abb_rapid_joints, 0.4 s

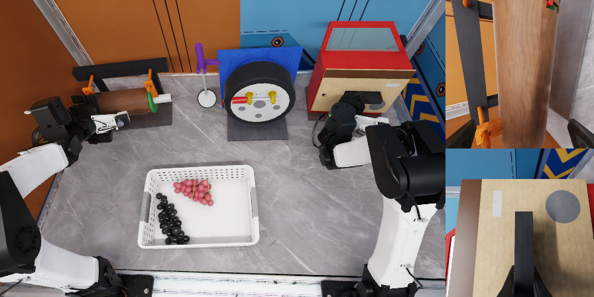R joints 7 124 56 67 45 91, 519 -363 121, 79 -61 -3, -4 1 -100, 16. L joints 18 94 52 11 19 95, 460 393 143, 87 -6 -48, -49 -7 -87, 98. Camera -5 -11 720, 50 7 -86, 3 -100 -6
T_ROB_R: MoveAbsJ [7.0,123.8,55.7,66.9,44.6,90.8], vmax, fine, tool0;
T_ROB_R: g_MoveTo 16.4;
T_ROB_L: MoveAbsJ [17.7,94.0,52.1,11.4,18.7,94.7], vmax, fine, tool0;
T_ROB_L: g_MoveTo 98.3;

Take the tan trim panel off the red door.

T_ROB_R: MoveAbsJ [7.1,120.5,54.1,62.3,44.5,91.3], vmax, fine, tool0;
T_ROB_R: g_MoveTo 0.0;
T_ROB_L: g_MoveTo 98.6;
